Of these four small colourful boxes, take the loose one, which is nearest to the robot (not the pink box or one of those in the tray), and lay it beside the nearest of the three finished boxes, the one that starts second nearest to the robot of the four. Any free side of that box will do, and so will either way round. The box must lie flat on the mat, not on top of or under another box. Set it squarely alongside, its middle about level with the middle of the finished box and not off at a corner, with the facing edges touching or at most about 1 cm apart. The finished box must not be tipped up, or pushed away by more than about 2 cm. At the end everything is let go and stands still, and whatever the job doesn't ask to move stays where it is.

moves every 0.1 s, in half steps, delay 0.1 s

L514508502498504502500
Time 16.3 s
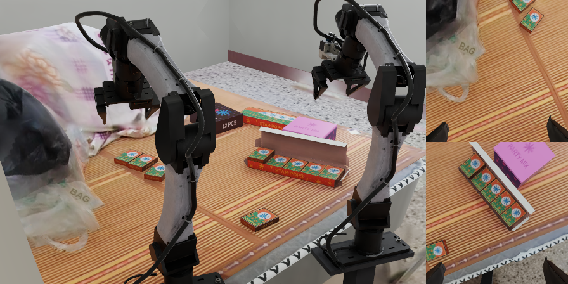C525 R574623595484589543594501534092 L447621548483588545594501534092

L528514503496510502500
L564534508489522505500
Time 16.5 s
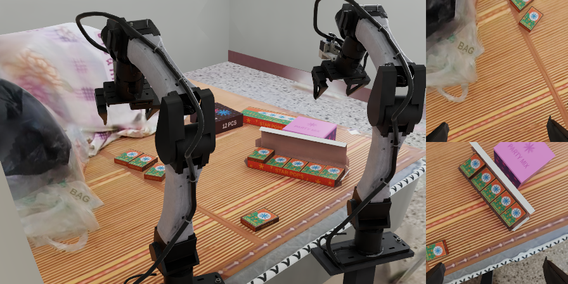C525 R574623595484589543594501534092 L449623549485589543595501531092

L592544509487532511500
L614554509484540512500
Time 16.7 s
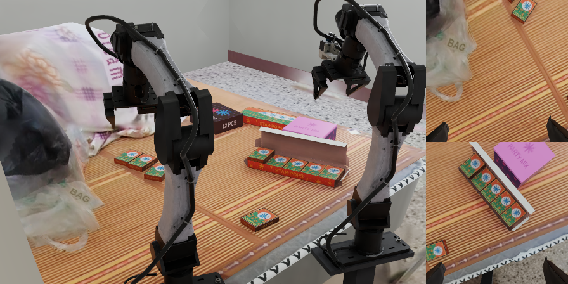C525 R574623595484589543594501534092 L457627550489591540598503520092

L618558510484542514500
L618564510484542512500
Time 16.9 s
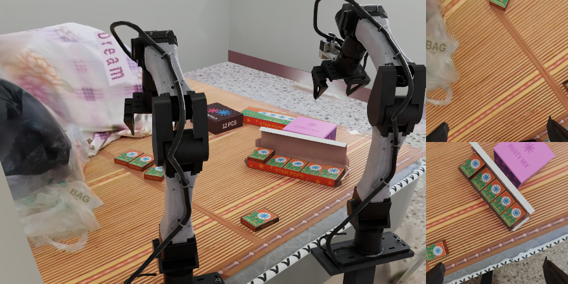C525 R574623595484589543594501534092 L466632550492593536600505508092

L617568512484542512500
L615572514485542508500
